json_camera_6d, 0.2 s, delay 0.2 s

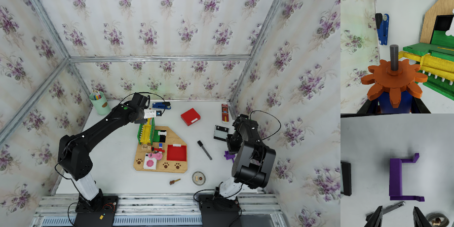R 347 210 848, 1 66 75, -6 75 -66, 41. L -154 2 867, 9 -1 100, 4 100 0, 43. Camera 887, 0 -64 -77
{"right": {"position": [0.347, 0.210, 0.848], "rotation": [0.998, 0.038, -0.050, -0.061, 0.752, -0.657], "gripper": 0.041}, "left": {"position": [-0.154, 0.002, 0.867], "rotation": [0.995, -0.044, -0.095, 0.044, 0.999, 0.002], "gripper": 0.043}}

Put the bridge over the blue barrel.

{"right": {"position": [0.354, 0.208, 0.853], "rotation": [0.998, 0.012, -0.067, -0.052, 0.765, -0.642], "gripper": 0.041}, "left": {"position": [-0.162, 0.026, 0.883], "rotation": [0.999, -0.006, -0.034, 0.003, 0.998, -0.067], "gripper": 0.000}}
